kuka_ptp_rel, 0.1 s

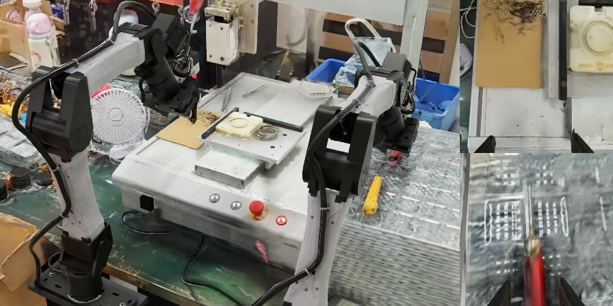R joints 5 119 115 -54 8 1, 525 -196 199, 54 -8 -84, 1 -100 10, 41. L joints 3 84 85 -63 2 1, 350 231 248, 49 -1 -87, 3 -100 2, 63. Camera -733 -535 955, 74 43 -52, 51 -86 0

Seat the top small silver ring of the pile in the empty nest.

R: PTP_REL {A1 0.00, A2 0.51, A3 3.06, A4 -2.41, A5 0.01, A6 0.00}
R: GRIP(41.8)
L: PTP_REL {A1 -1.93, A2 1.72, A3 2.06, A4 -0.14, A5 0.03, A6 0.09}
L: GRIP(64.4)
